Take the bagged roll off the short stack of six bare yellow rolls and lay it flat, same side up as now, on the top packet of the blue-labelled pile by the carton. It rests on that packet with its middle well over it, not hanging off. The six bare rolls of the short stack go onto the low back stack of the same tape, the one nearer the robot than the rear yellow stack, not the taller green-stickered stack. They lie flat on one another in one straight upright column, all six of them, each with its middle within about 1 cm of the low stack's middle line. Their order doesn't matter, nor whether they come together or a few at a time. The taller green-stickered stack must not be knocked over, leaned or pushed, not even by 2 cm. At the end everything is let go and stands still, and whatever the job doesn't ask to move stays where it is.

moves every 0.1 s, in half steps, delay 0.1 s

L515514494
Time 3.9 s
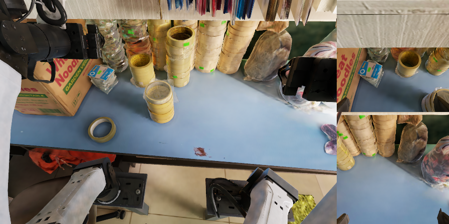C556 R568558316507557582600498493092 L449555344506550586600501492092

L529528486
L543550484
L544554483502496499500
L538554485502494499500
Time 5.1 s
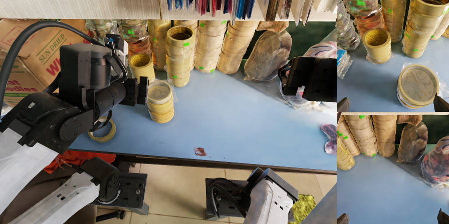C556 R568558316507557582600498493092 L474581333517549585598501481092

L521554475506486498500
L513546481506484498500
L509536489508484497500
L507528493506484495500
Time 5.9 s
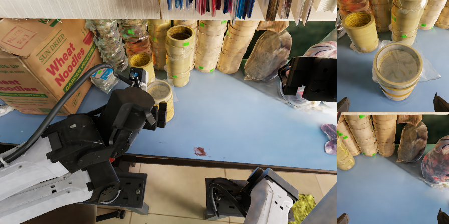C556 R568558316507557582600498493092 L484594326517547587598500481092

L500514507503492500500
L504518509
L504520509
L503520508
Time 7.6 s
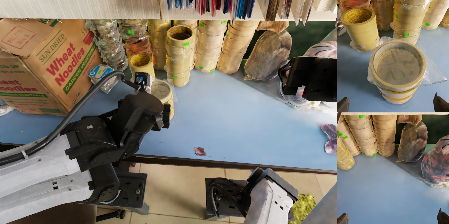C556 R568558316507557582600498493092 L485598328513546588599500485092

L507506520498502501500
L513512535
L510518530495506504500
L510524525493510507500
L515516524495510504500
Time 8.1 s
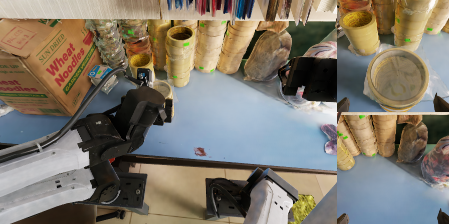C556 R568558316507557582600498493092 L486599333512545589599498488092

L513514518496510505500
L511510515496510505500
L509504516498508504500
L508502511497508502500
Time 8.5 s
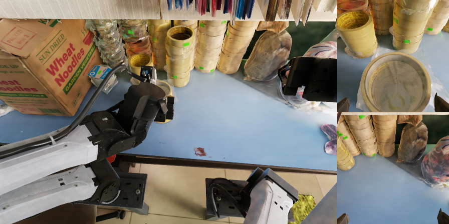C556 R568558316507557582600498493092 L488601337512545588599499486092

L510498510498508501500
L511492515500508500500
L512490516500506500500
L511496515
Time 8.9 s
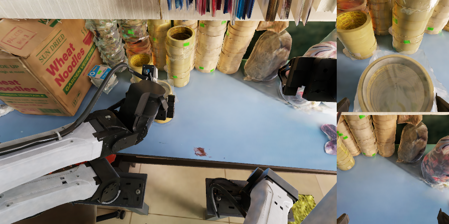C556 R568558316507557582600498493092 L488602338513546588599500486092

L512496513
L510492510
L506494505
L505492504
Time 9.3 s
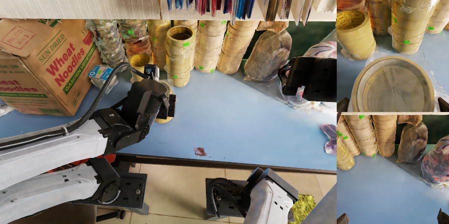C556 R568558316507557582600498493092 L489603340513547588599500486092

L505492504
L505492504
L505492504
L505492504
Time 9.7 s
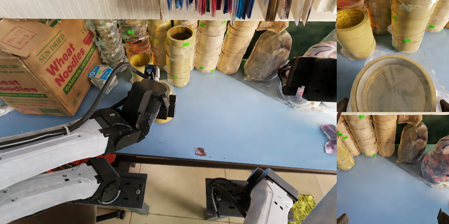C556 R568558316507557582600498493092 L489604340513547587599501485092

L505492504
L504492502
L504492502
L504492502
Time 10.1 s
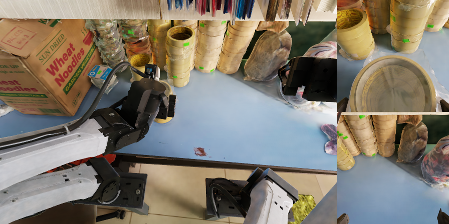C556 R568558316507557582600498493092 L489604340514547587599501484092

L504492502
L502492503
L501492502
L501492502
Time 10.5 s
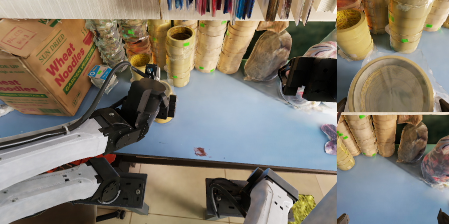C556 R568558316507557582600498493092 L489603340515548587598501483092

L498496501
L498496501
hold
hold
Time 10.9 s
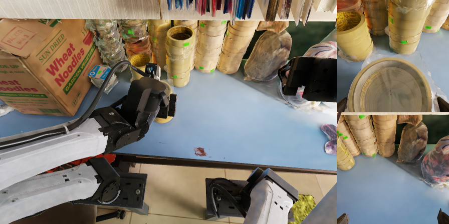C556 R568558316507557582600498493092 L489603340515547587598501483092

L498500501500496500483
L498500501500496500483
L498500501500496500490
L497502500500498500490
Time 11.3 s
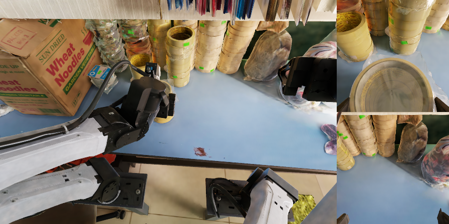C556 R568558316507557582600498493092 L489602340515547587599501483085

L498502501500498500490
L500496500
L500488500
L495466504502496499490
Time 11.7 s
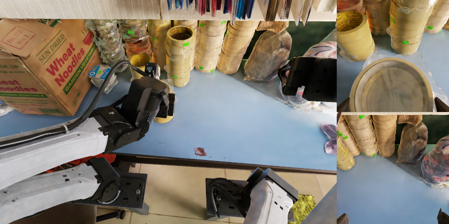C556 R568558316507557582600498493092 L489602340513548587599501484085

L489446508503494498490
L468440523505486496490
L447448536505476496490
L430472543503470498490
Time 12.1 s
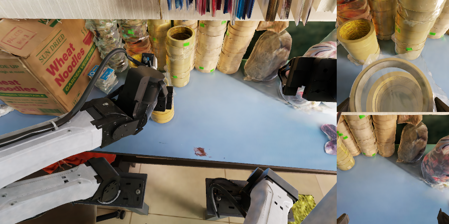C556 R568558316507557582600498493092 L486595342509547588599501489085

L427488543502470499490
L434498538500474500490
L435500540500474500490
L435502543500474500490
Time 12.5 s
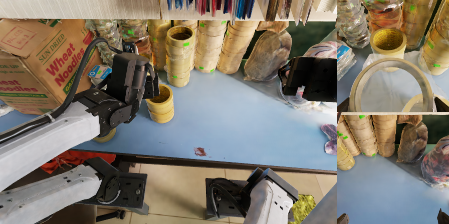C556 R568558316507557582600498493092 L473593350492546588600501508085

L438504540500476500490
L438506540502476499490
L435510543502476499490
L435514543500476500490
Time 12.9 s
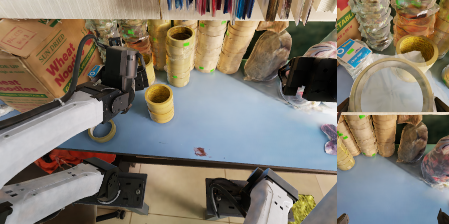C556 R568558316507557582600498493092 L460595358475546585596500528085

L433518541498478501490
L435518543497478500490
L435520543497478500490
L437518546500480500490
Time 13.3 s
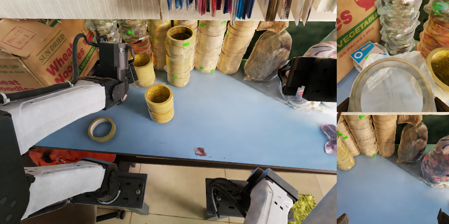C556 R568558316507557582600498493092 L450598364463547580591501541085

L435520547502478499490
L435520547500478500490
L442520547503480500490
L452516542505482504490
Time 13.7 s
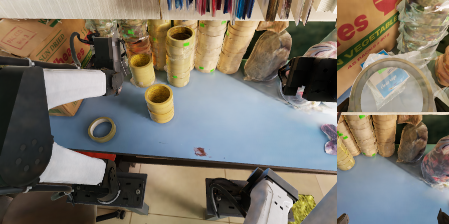C556 R568558316507557582600498493092 L439601372453547575585501552085

L460516534505484504490
L464514526502486503490
L470510520502488503490
L475508516504490502490
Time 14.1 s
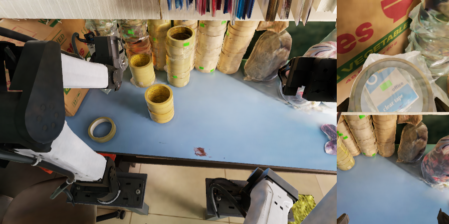C556 R568558316507557582600498493092 L434604379447545572581501558085

L479510512503492500490
L483514510501494502490
L483514510
L484514509
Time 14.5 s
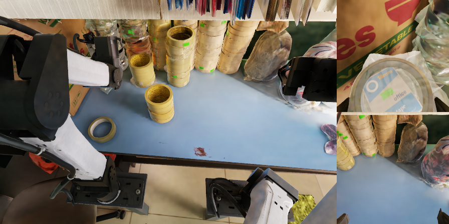C556 R568558316507557582600498493092 L431605381444543571579501561085

L484514509501496502490
L489510508
L491506504
L491502501
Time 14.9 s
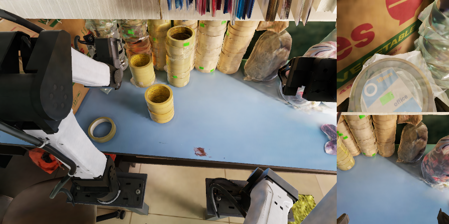C556 R568558316507557582600498493092 L430607382444543571578501562085

L491500501
L493502500
L493502500
L494504499
L496502498
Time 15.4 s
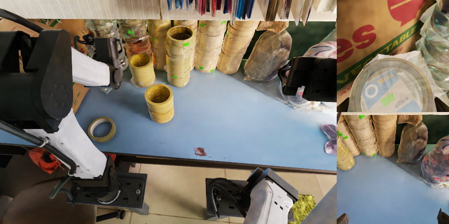C556 R568558316507557582600498493092 L429607383443542571578500563085

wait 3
L499510498496500498490
L499518498492500496490
L502516499494500495490
L504516502496502495490
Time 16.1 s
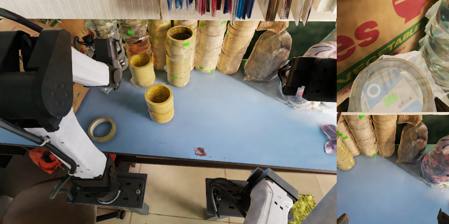C556 R568558316507557582600498493092 L429608382442544569577502563085

L505514504498502494490
L505516504498502494490
L506516505498502494490
L506518505500502493490
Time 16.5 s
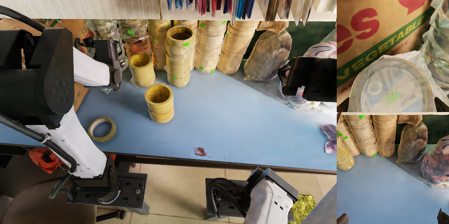C556 R568558316507557582600498493092 L428610382442545568577503564085

L508516504501502494490
L508510504503504493490
L508506504501504494490
L508508501501504494490
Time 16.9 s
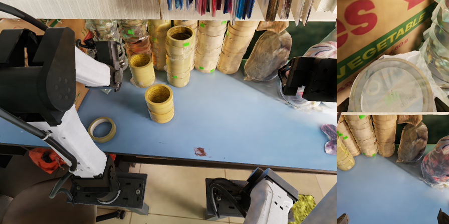C556 R568558316507557582600498493092 L428612382442546568577503564085

L508508501501504494490
L508508501501504494490
L507508500
L503508498
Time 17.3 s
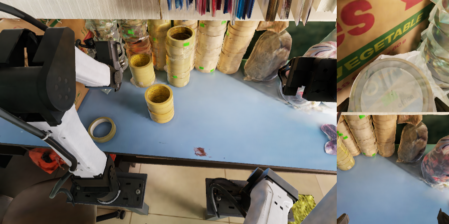C556 R568558316507557582600498493092 L429612383444546569578502563085

L502506496
L500506497
L499506496
L499506496
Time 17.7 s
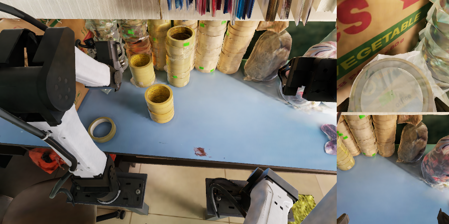C556 R568558316507557582600498493092 L429612383445546569578500562085

L499506496
L499506496
L499504496
L499502496
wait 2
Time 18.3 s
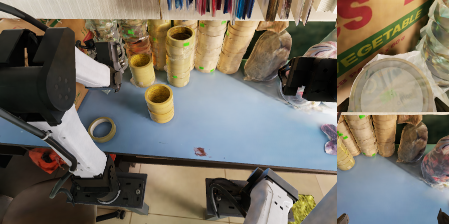C556 R568558316507557582600498493092 L429613382445547569578501562085

hold
hold
L500498500500498500514
L500498500500498500507
L500498500500498500505
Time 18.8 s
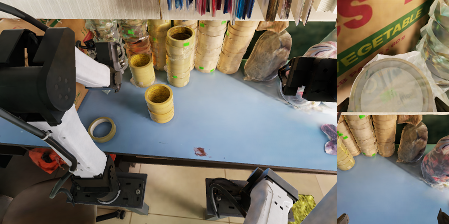C556 R568558316507557582600498493092 L429613382445547569578501562088

hold
hold
hold
L501492502
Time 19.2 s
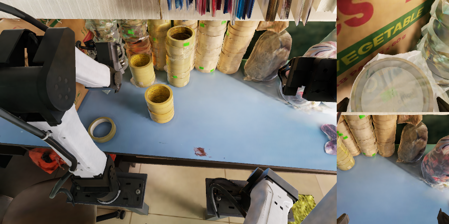C556 R568558316507557582600498493092 L429613382445547569578501563090

L504490502
L507482503
L508474501
L510462497
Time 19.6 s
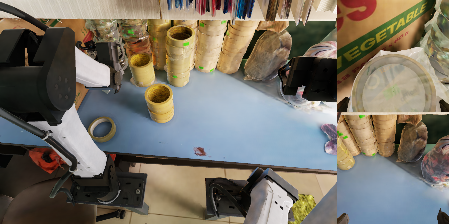C556 R568558316507557582600498493092 L429614381444549567577502563090

L514452495506502501500
L524438485508502501500
L533430474510502500500
L542440455510506500500
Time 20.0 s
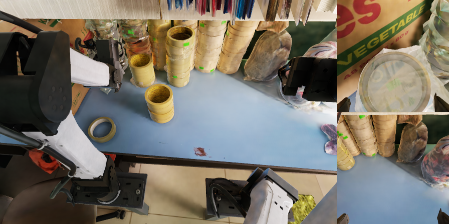C556 R568558316507557582600498493092 L431610378444550566578503563090

L543460439508510501500
L542482428504514502500
L542494425503516500500
L541496423503520500500
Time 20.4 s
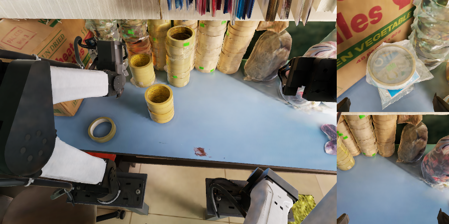C556 R568558316507557582600498493092 L438603368448547571581501558090

L542498422501522502500
L531500448501516502500
L535504450501518502500
L541510441498522501500
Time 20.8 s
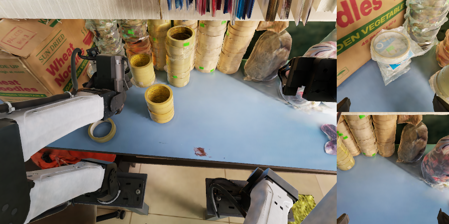C556 R568558316507557582600498493092 L444603356456546577587500550090

L546510427500526503500
L535502453503520500500
L535508453501520502500
L538516443500522503500
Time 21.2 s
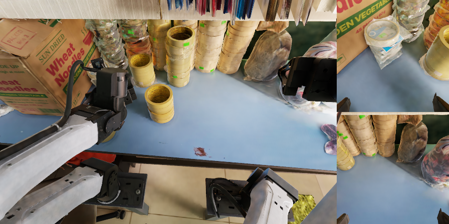C556 R568558316507557582600498493092 L450603347464546582591499540090

L544520428501526502500
L530508453503518500500
L531508458504518499500
L541518451503522500500
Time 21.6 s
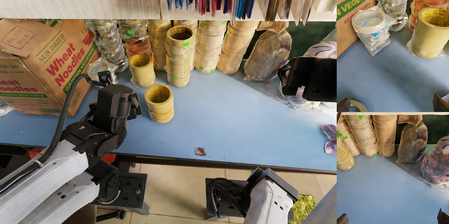C556 R568558316507557582600498493092 L457605337476545586596500527090

L548520443504526499500
L555516453506526498500
L562514463508526497500
L556514472505522496500
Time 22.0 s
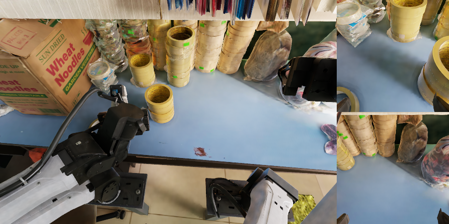C556 R568558316507557582600498493092 L467608328493545589600501507090

L556512482503516498500
L553514491503512500500
L552512497501510502500
L542510497501510502500
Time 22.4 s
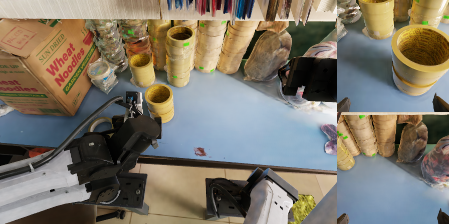C556 R568558316507557582600498493092 L478609325505544590600500495090

L530506498501508502500
L524502505
L520502510
L517504513501504502500
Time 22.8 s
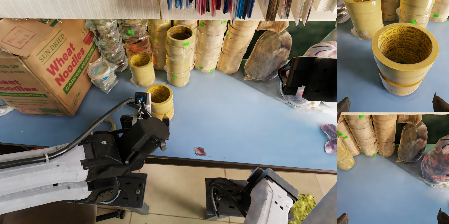C556 R568558316507557582600498493092 L484610325509543590600498491090

L514504512501506504500
L514506512499506506500
L514512509496508508500
L516512508497508507500
